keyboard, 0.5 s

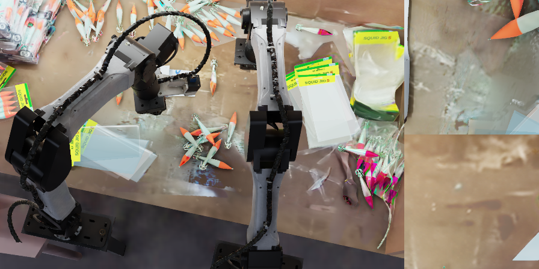R 126 1052 512, 1 100 3, 100 -1 -9, 20. L -108 1037 414, 11 99 0, 14 -2 -99, 44. Camera 1168, 0 95 31, 100 0 0

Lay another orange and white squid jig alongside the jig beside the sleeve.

R> d2 x1 L> d55 s27 k1 e36 l5
